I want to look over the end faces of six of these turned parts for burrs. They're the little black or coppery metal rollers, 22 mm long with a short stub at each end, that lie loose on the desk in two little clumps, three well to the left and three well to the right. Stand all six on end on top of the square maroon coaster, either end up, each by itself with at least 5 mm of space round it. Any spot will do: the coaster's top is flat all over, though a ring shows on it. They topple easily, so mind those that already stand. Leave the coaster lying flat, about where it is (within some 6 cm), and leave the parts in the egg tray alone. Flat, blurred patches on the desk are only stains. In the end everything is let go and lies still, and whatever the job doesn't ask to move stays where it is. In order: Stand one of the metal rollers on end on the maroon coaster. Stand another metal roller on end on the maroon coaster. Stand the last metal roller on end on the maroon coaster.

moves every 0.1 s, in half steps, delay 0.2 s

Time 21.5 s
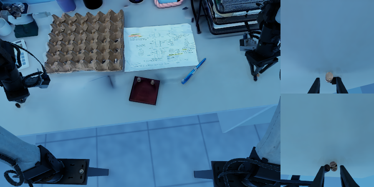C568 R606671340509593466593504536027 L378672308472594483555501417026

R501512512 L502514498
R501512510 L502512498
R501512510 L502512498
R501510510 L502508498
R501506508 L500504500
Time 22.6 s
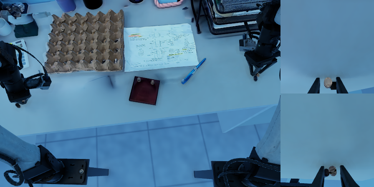C568 R607673341510594467593503536022 L379674307472594483555501417021

hold
hold
hold
R500502502500500500504 L500502502502500500504
hold
hold
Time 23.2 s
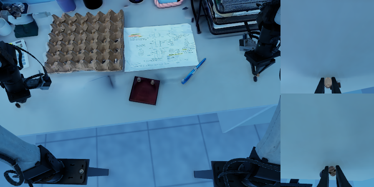C568 R607673342510594468593503536012 L379674307472594483555501417012

hold
R496486500 L508484495496500496500
R490470495498498502500 L517468487493502493500
R484440503507496507500 L537432491502500480500
R475410506517492510500 L557396491507498466500
R437394507544486520500 L606380507531496444500
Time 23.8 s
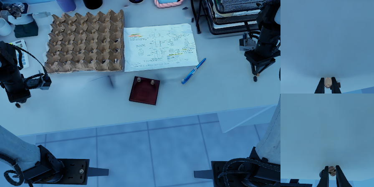C568 R607672342510594468593503536012 L379674307473594482555500417012

R403376512572478530500 L653378519549492426500
R363374500589472538500 L685400516556492415500
R341384508601468543500 L700422513554492410500
R329408501596466549500 L710440508550494410500
R326422497592466552500 L705440516550492412500
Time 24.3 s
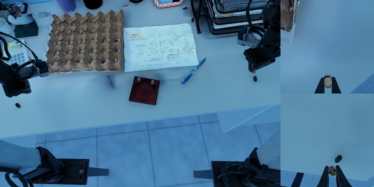C568 R595660340501600494589502545012 L398658312503600507557504418012

R326422495589468556500 L696432531556490417500
R324414493589470560500 L689424541561488419500
R324406493589472564500 L681420544561488423500
R324400493586472568500 L673416547559488425500
R328398493580472567500 L656414550556488431500
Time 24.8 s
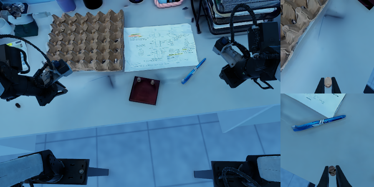C568 R563653332471589535578501563012 L435653312545584532560498420012

R332394491574474569500 L640412546554488436500
R342392492568476566500 L626408547551488442500
R350390489564476566500 L618400547551490446500
R358394490559478563500 L612404550549486450500
R364404490551478559500 L608410548546486452500
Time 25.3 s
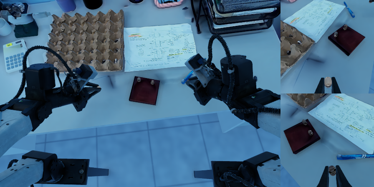C568 R532649325440561551565499576012 L465649314566556550562496422012

R380430493538484546500 L604434545536486461500
R394442499529490535500 L600442545531488469500
R417448505522494526500 L581450541524492478500
R435448510516496521500 L565458538517496485500
R454430518518500522500 L543440540519496486500
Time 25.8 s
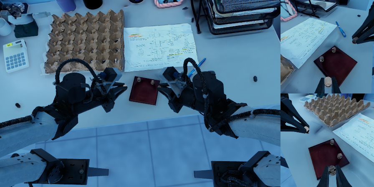C568 R508651320424544547552500585012 L486651316573542554561494421012

R467422515520500522500 L531428539521496484500
R475424510518500522500 L521426532521496484500
R479428508518498522500 L520430526520496484500
R479428506516498520500 L520434526517498485500
R479430506516498520500 L520434524517498485500
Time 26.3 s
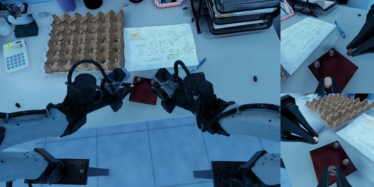C568 R504652321423544547552500585012 L491653317573542554561495421012

R482436504515498517500 L516440521517498487500
R486444505513498515500 L511456511513498489500
R492456503511500511500 L504472504509500493500
R496476502505500507500 L502482502
R500494500 L500492500
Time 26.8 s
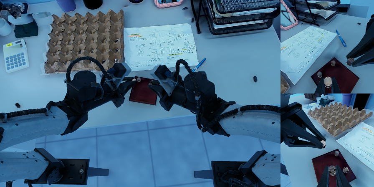C568 R501645322420535549552499586012 L493646320575534557562496422012

R502504500
R502506500
R502506500
R502506500
R502506500
R502506500
R502506500
R502506500
R502506500
R502510504502500500500 L498506504502498498500
R501514508506502505500 L497510510506498497500
R501530510506502505500 L499528510506498497500
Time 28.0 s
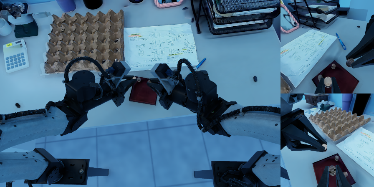C568 R501642322419532549552498586012 L493644321575531558562497422012

R501550506 L497554506502498498500
R506566499 L494574499
R508570495 L492576495
R508562495 L493566493498500502500
R508554495500500500500 L493558493
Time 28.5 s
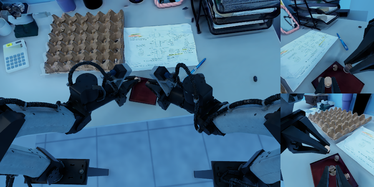C568 R499648324419530550552498586012 L495649322576528559562498421011

R508544495 L491548491498500502500
R508538495500500498500 L489550491496498504500
R513538493 L487546489494498503500
R513536491496502496500 L487546489493498505500
R513534491 L487544487492500505500
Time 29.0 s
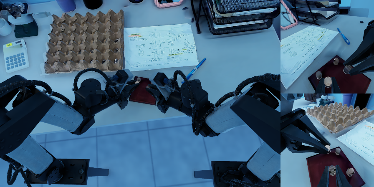C568 R499656324419530550552498586012 L495656323576528559562498421011

R515536489494500495500 L487542487492500505500
R515534489494500495500 L487538487492500505500
R515532489495500493500 L487538487489498507500
R515528489495502493500 L485536487491498507500
R515528489495502493500 L485536487489498507500
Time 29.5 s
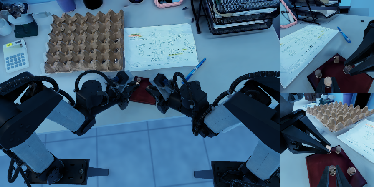C568 R499658324419530550552497586012 L495658323576528559562498421011

R515528489495500493515 L487536485489500507515
R515528489494500495515 L487536485489500507515
R511524491496500496511 L489532487492500505511
R508518497 L491526491493498505500
R504506500 L494514497
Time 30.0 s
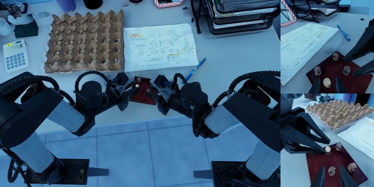C568 R500660323419532550552498586026 L494660322575530559562498422025

hold
R515494491498500496500 L485496489496500504500
R528492480493498493500 L470492473489502507500
R560482475489504489500 L433484462485492511500
R582470475487508485500 L407476458481482514500
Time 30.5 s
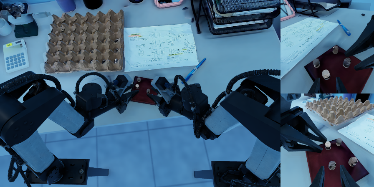C568 R502662322420534549552499585027 L492663320574534558563496422026

R594484480480516476500 L395492459474470522500
R596508482471522467500 L395516463467460529500
R594532482463524463500 L397538463457456532500
R598546482457526458500 L393554461451452534500
R602544487454530456500 L383554458445448533500
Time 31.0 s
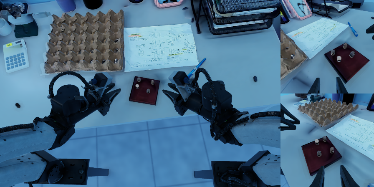C568 R517652321428539557561499579027 L476652317562538569575497434026

R601530491454530456500 L381540459445446533500
R605516495452532458500 L373520463441440529500
R613514492448534457500 L367508462437434527500
R624516487438538456500 L361506458430432522500
R628512483430540456500 L362504452426432518500
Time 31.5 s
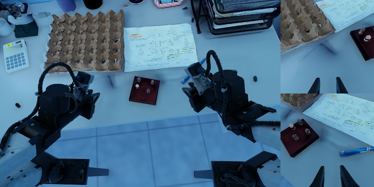C568 R537655324450564559577501564027 L455656315531563571593497463026

R632510481423540457500 L366506450423432511500
R631516475415540460500 L374504449421434503500
R630518465409540466500 L378506445418436495500
R624512459406540472500 L384500444419438487500
R618506456404540477500 L397498443420440477500
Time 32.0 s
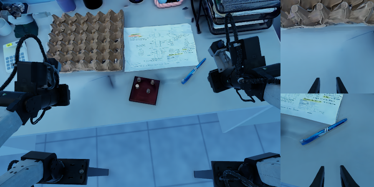C568 R561654331482589542593502537027 L426657315497589545599498512026

R613500452401538483500 L407496442420440469500
R605500453401538489500 L417496444423440459500
R595496448400538493500 L425494445426440451500
R588502454412532498500 L426500451434444448500
R584504459422526501500 L428504456441448445500
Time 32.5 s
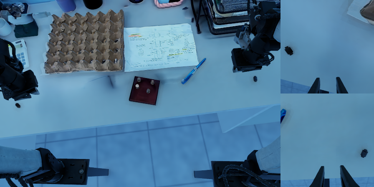C568 R586659337497600500600503508027 L396660313497600501583502556026

R568506462446516503500 L441510463459468458500
R555506467464506503500 L454512472476486472500
R528500452472500504500 L491502469486496479500
R514494453476498504500 L508498473488502481500
R502490454476496504500 L520492474487502483500
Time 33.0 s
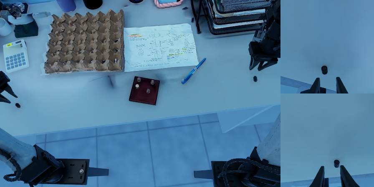C568 R604666341495597477599503490027 L373668311516597483563503577026

R496490455476496504500 L524490478489502483500
R494490455476496504500 L524484480489502485500
R494488455476496504500 L526484480489504485500
R494486455478496504500 L526484482489504485500
R494486457478496504500 L526484482489504485500
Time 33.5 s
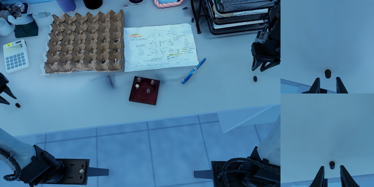C568 R606667340495597477599502490027 L372669310518597482563503577026

R492486457478498504500 L526484480489502485500
R492486459478498504500 L528486478489502485500
R493486461482500504500 L526488480491500487500
R493488467484500503500 L521492484493500489500
R494490473488500503500 L515494489495500493500
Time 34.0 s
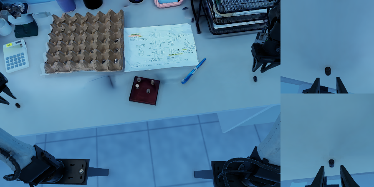C568 R606667339495596473600502491027 L373668309520596480565502576026

R496492482492500501500 L508496495
R497496492 L504500498
hold
hold
hold
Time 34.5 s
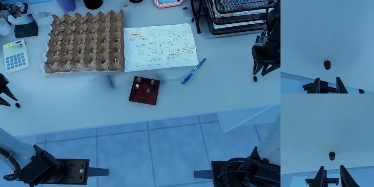C568 R605666335494594466600503491027 L375667307524594477565502576026

hold
R502506502 L496506502
R504512502504500498500 L494512503502500502500
R504520502 L494520503
R504528502 L492526505
R504528504 L491524507
R505530507506500499500 L492528505504500504500
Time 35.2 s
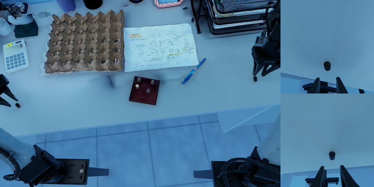C568 R605666334494594466600503491027 L375668307524594476565502576026

R505532507506500499500 L493528505506500505500
R503532506 L496528504
R503530506 L496528502
R503532506 L496528502
R503530506 L496528502502500502500
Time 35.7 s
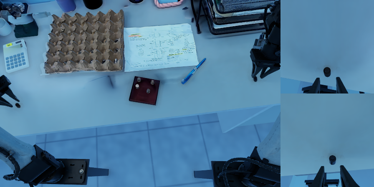C568 R605669334494594466600503491027 L375670308524594477565502576026

R504530504 L498526500
R503526506504500500500 L498524500
R504526504 L498520500
R504522504 L498518500
R504520504 L498516500
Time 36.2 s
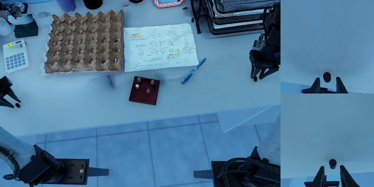C568 R605670333494594466600503491027 L375672308524594477565502576026

R504520504 L498516500
R504520504 L498516500
R504516504 L498512500
R501512506 L498508502
R500506504 L498504502
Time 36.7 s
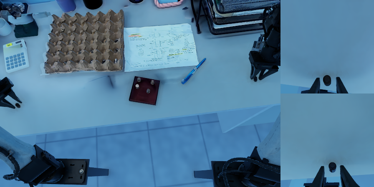C568 R605672334494594466600503491027 L375674307524594477565502576026

R498504502
hold
hold
R498502500498500500481 L498502500500500500481
R498502500498500500481 L498502500500500500481
R500502500500500500491 L496502500500500502491
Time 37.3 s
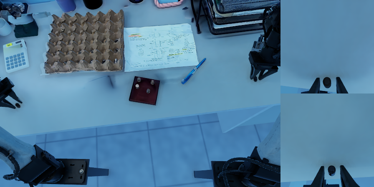C568 R606673334494594467600503491022 L375674308524594478565502576021

L496502498
L496502498
L496502498
R498502500500500500505 L496502498500500502504
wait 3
R494486497498500502500 L502482496498502500500
R491470493496498502500 L508462495496502498500
R486440501508494501500 L516426501507514509500
R481410506518490500500 L521392508518526520500
R453394514548476498500 L557380519543546538500
R424378519576464499500 L592384532562562550500
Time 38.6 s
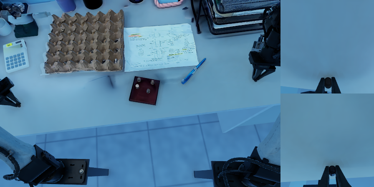C568 R606672334495594467600503492011 L375673308523595479566501575011

R387382510594456502500 L626410531572570548500
R370396523604452507500 L627430539576570545500
R360418518603452515500 L629444537581568535500
R354426515603452521500 L633444540584568529500
R348424513602452529500 L639440542589568520500
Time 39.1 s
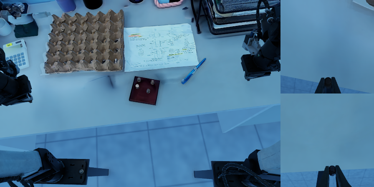C568 R589658329498600503599501515011 L400657308497599510590498543011

R342414514603450535500 L646434547591568510500
R334404514603450543500 L654428548595570498500
R329398509600450551500 L662422548595570490500
R327392505595450559500 L675410547596574476500
R325386501591450564500 L687398544597578466500
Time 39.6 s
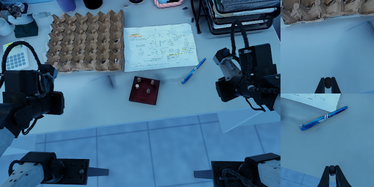C568 R560653322475586545588500548011 L431652308505583555600499493011

R333382501583452565500 L685390538592576458500
R340378498575454565500 L686382532586578453500
R349380501565458564500 L670382529576572452500
R356388497557460561500 L656390526568568454500
R369408501544468550500 L642406527554556461500
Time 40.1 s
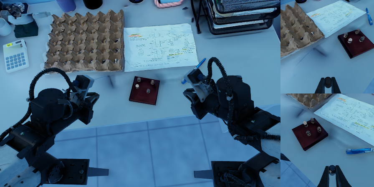C568 R530650316439557556567499574012 L464649309547553570584497446011

R381418504534476543500 L636414528545546464500
R403428510525484532500 L612428524533532473500
R420432517520490526500 L594432528526520478500
R439416527522496526500 L569414532526512478500
R453408528522500528500 L552410531526508478500
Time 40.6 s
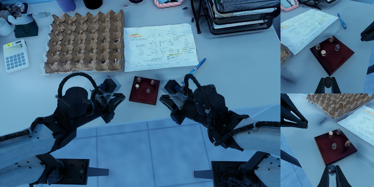C568 R510655312425547546552500585012 L484655309568546557566494425011

R464410523522500528500 L536414527526504478500
R468416521520500526500 L532420523522504480500
R468418519520500524500 L530424521522504482500
R468420519518500524500 L528428519520504482500
R473426516516500521500 L527434516518504483500
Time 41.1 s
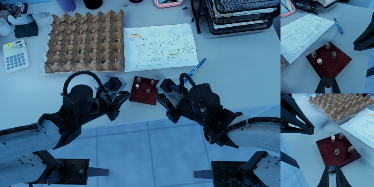C568 R507654314423545546552500586012 L488653311571542557564495423011

R483442513515500517500 L519450510513504487500
R491460507509500511500 L510470503507502493500
R496476504505500507500 L504484498
R498486502 L502492496
R500496500
